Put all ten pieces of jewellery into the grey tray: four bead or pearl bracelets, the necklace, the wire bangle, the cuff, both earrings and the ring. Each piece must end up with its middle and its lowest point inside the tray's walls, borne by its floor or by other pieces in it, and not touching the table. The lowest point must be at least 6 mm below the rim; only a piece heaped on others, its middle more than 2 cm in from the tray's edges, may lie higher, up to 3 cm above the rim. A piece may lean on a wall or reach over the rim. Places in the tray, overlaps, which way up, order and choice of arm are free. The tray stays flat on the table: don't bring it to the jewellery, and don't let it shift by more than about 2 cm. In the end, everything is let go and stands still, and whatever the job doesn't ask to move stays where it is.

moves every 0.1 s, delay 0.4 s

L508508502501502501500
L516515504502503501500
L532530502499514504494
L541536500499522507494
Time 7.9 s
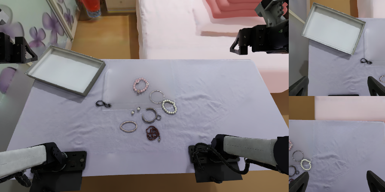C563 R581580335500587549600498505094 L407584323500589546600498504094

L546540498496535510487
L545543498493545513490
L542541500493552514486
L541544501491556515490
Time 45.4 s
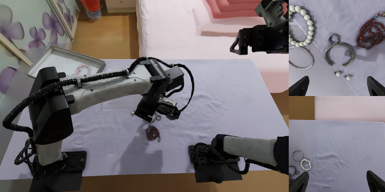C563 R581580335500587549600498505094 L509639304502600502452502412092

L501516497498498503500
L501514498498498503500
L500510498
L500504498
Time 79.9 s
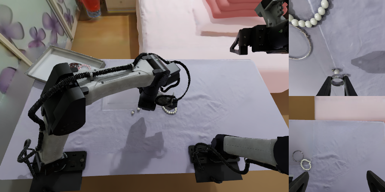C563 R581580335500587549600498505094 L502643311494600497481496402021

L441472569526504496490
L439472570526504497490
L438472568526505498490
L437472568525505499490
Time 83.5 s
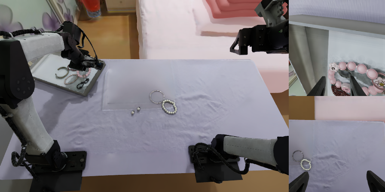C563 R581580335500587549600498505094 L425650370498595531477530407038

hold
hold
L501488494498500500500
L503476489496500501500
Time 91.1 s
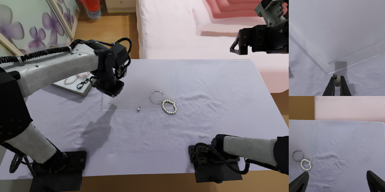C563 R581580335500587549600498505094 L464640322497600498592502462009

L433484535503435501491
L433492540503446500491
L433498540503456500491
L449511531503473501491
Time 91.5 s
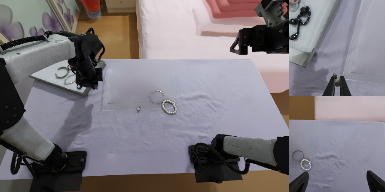C563 R581580335500587549600498505094 L444639331498600496596503527009

L463520524504486501491
L482521513504495501491
L492519508504499501492
L496513504504500501491
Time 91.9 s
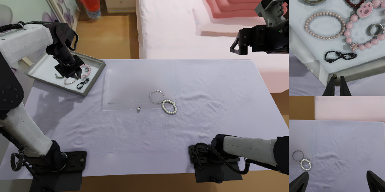C563 R581580335500587549600498505094 L422641344499600496567504574009

L497508505504500501491
L497503506504500501491
L497501506505500501492
L497500504504500501491
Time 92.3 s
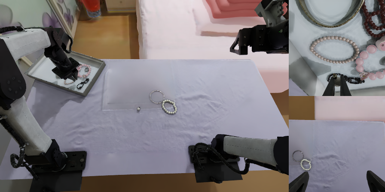C563 R581580335500587549600498505094 L416649346499600494561505579009

L497499503504500501491
L497498504504500501491
L497498503503500501491
L498497503503500501521
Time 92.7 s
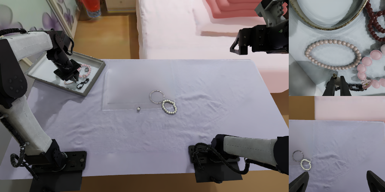C563 R581580335500587549600498505094 L416652347499600494561505579009

L498497503503500501521
L497496503503500501517
L497496503503500501500
L497496503503500501500
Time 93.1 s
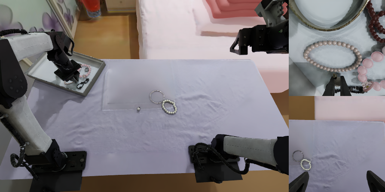C563 R581580335500587549600498505094 L416653347499600495561505579011

L498496502503500501500
L498495502
L498494502
L498493503
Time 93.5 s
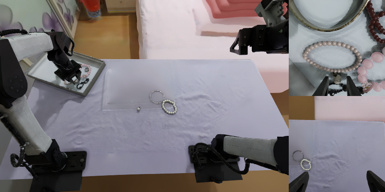C563 R581580335500587549600498505094 L416653347499600495561504579028

L498493502
L499493502
L499494502
L499494501
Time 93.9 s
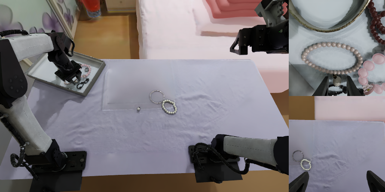C563 R581580335500587549600498505094 L416654347499600495561504579028

L499497501
hold
hold
hold
L500489495498500500500
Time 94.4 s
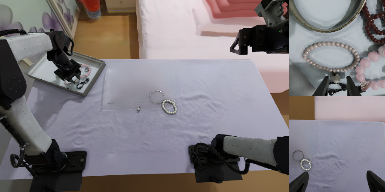C563 R581580335500587549600498505094 L416652347499600497561503579028

L500477491496500500500
L512460487497502500500
L523446485498504500500
L545453479499514500500
L564468472499523500500
L574487463496534501500
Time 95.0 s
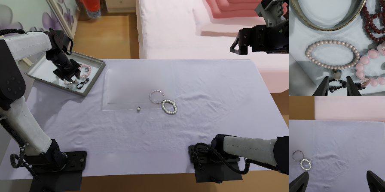C563 R581580335500587549600498505094 L415650347499600497561503579028

L573500456494542502500
L569505454493549503500
L567503456495554503500
L566501458496558503506
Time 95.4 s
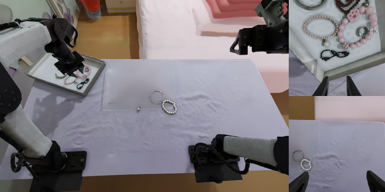C563 R581580335500587549600498505094 L429636344499600504572498569028

L565500458496560503506
L564501459496558503505
L564501460497555503500
L564502466497547503500
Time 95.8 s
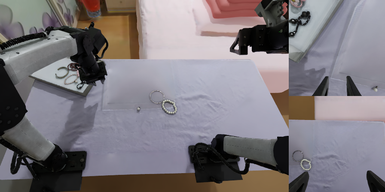C563 R581580335500587549600498505094 L454636332500600502596500526030

L563507469497539503500
L551518475497528504500
L541524478497519504500
L524528484497511505500
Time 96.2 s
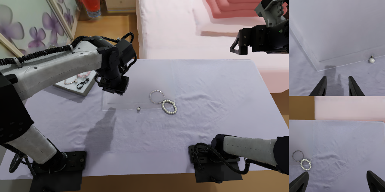C563 R581580335500587549600498505094 L476634320501600503595500469035

L516528491497506504500
L510521498498503502500
L507517500499503502500
L505514499499502502500
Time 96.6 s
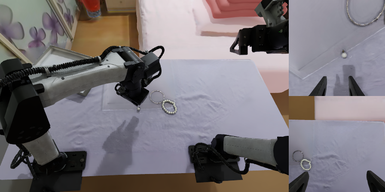C563 R581580335500587549600498505094 L492637312501600502582501443035

L504514498498502502500
L503514499498502503500
L503514498498502503500
L503512498499502502500
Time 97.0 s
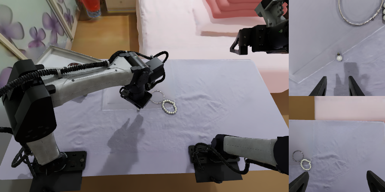C563 R581580335500587549600498505094 L495640311500600501581501441035

L504506499
L503501500
hold
hold
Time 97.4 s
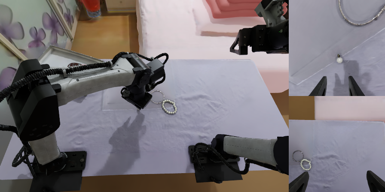C563 R581580335500587549600498505094 L495643311498600500581501441035

hold
L502507501
L504515503501500499500
L503523502
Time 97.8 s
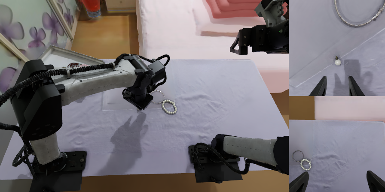C563 R581580335500587549600498505094 L496644311499600500580501440035

L500529500
L498526498
L498522498500500500500
L499513499500500500500
L499509499
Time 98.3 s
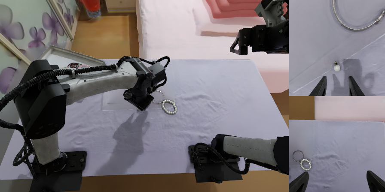C563 R581580335500587549600498505094 L496648311499600501580501440035

L498506499
L497505498
L497504498
L497504498
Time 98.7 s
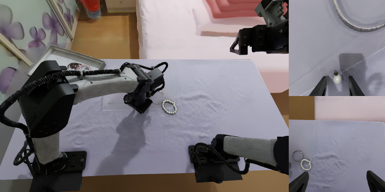C563 R581580335500587549600498505094 L496654311499600501580501440035

L497504497
L497503498
L498502498
hold
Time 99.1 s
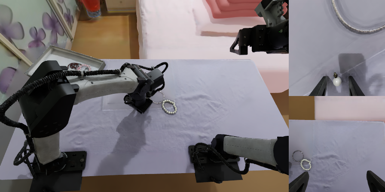C563 R581580335500587549600498505094 L496654311500600501580501440035

hold
hold
hold
hold
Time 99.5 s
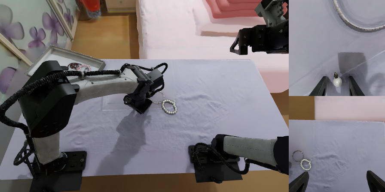C563 R581580335500587549600498505094 L496655310499600501580501440035

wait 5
L499501499499500501465
L499501499499500501465
L499501499499500501484
L499501499499500501491
L499501499499500501491
L499501499499500501491
hold
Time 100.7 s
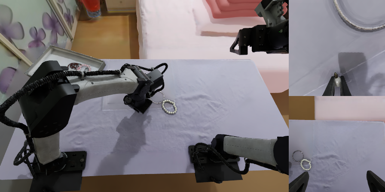C563 R581580335500587549600498505094 L495655310499600501580501440009

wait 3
L495488496498500503491
L491476494497500504491
L485456499497499504491
L483436507499498501491
L467438522503492497491
L448445533505485494491
L429458538506475494491
L423470537505470496491
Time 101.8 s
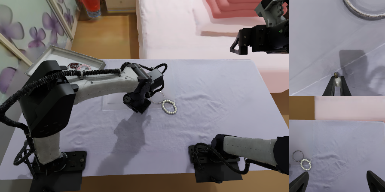C563 R581580335500587549600498505094 L493651309494600497580503439009

L425479533505464497491
L429482534506459497491
L429481535508455497491
L430480538510452496491
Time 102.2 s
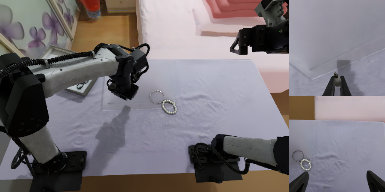C563 R581580335500587549600498505094 L477641319497600499589502455009

L430479540511453497491
L430480541511454498491
L430479543511458498491
L430479548512462499491
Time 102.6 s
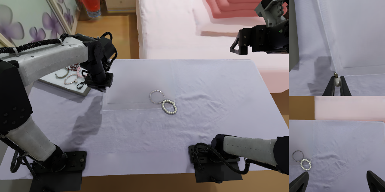C563 R581580335500587549600498505094 L453641329496600495600503496009

L433488550511471500491
L436497546510479500491
L452510537509488500491
L464516532510494501491
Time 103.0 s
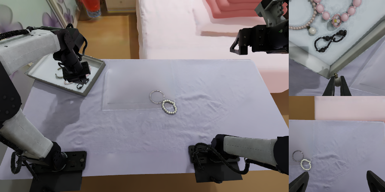C563 R581580335500587549600498505094 L429640338498600498591503541009

L481515523508499501491
L490514515507501501491
L495509510506501501491
L496505509506501500491
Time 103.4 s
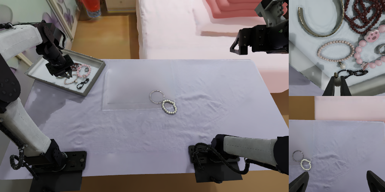C563 R581580335500587549600498505094 L410644348499600499579502561009

L496500512506501501491
L496498512506501501491
L496496511506500501491
L496496510506500500491
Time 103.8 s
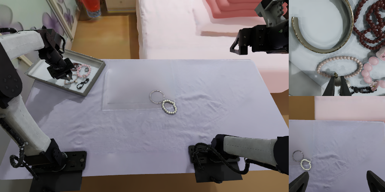C563 R581580335500587549600498505094 L408651349499600499579502561009

L496495510505500500491
L496495510505500500491
L496494510505500500521
L496492510506500501521
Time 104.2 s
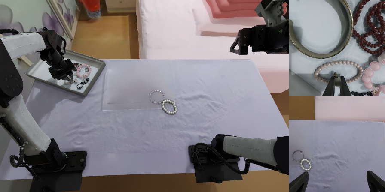C563 R581580335500587549600498505094 L408653350499600500579501561009

L496491510506500501517
L496491510506500500500
L497491509505500500500
L497491508505500500500
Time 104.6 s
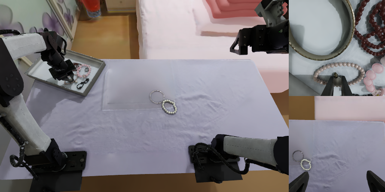C563 R581580335500587549600498505094 L408654350499600500579501561020

L496492508505500501500
L496492508505500501500
L498492506504500501500
L500493503
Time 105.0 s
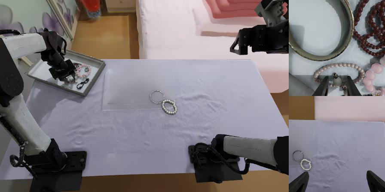C563 R581580335500587549600498505094 L408654350499600500579501561029

L501493500
L501494499
L501497498
L501500498
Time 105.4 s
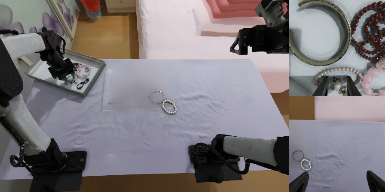C563 R581580335500587549600498505094 L407654352498600503579499561029

L501501498
L501501498
L501501498
L501501498
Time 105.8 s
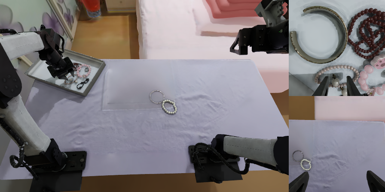C563 R581580335500587549600498505094 L407652352498600506579498561029

L501501498
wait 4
L501489494497499499500
L501477490495499499500
L514460490497502499500
L527446494500504500500
L550454492504512499506
L569468490505520499506
L579487483504530498512
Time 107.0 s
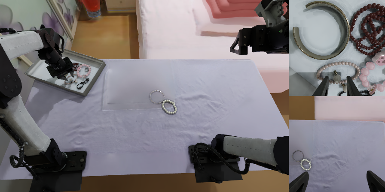C563 R581580335500587549600498505094 L407650351498600503579500561029

L579501478502537498509
L576506479503545498515
L576504484506552497511
L577500489509557495515
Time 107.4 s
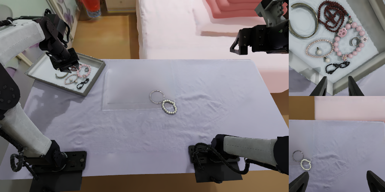C563 R581580335500587549600498505094 L423635351499599511588496547036

L577499490510559494510
L576499490509560494515
L576500488509561494511
L578500488508562494516
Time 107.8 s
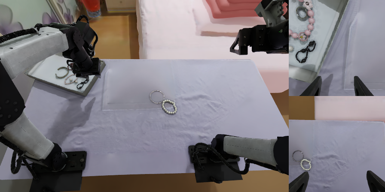C563 R581580335500587549600498505094 L447636342504599510600496501054

L583501490508562494511
L586504490507559494513
L586508486505556495508
L582510485503547496509
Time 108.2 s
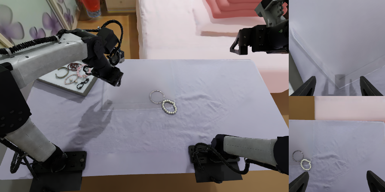C563 R581580335500587549600498505094 L469635336514598511582495444072

L578511486502538497506
L565518486500527498505
L553526487498518498500
L532533488496510500500
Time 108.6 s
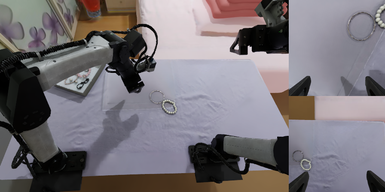C563 R581580335500587549600498505094 L495633333524597509537500407088

L519535492495505501500
L512527495495503500500
L510520498496502499500
L509516500497502498500
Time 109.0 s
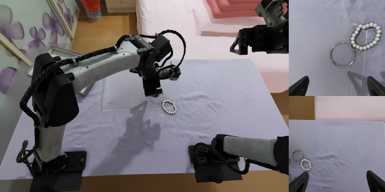C563 R581580335500587549600498505094 L515636329528596507509504400093

L509515500497501498500
L510515500497501498500
L510515499497501498500
L509513500497501498500
